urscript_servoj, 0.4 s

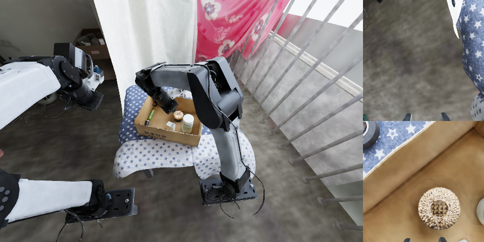R joints 38 121 96 -65 27 95, 366 -41 97, 28 -36 -89, -84 -55 -5, 26. L joints 1 79 66 -50 -15 24, 329 282 192, 43 28 -86, -23 -88 -40, 27. Camera -65 -17 580, 59 -10 -80, -11 -99 4
servoj([0.6614, 2.1150, 1.6818, -1.1334, 0.4733, 1.6621]) # right
rq_move(186) # right
servoj([0.0167, 1.3784, 1.1470, -0.8714, -0.2689, 0.4128]) # left
rq_move(182) # left

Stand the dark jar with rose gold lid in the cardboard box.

servoj([0.6504, 2.1222, 1.7003, -1.2218, 0.5158, 1.7092]) # right
rq_move(185) # right
rq_move(183) # left
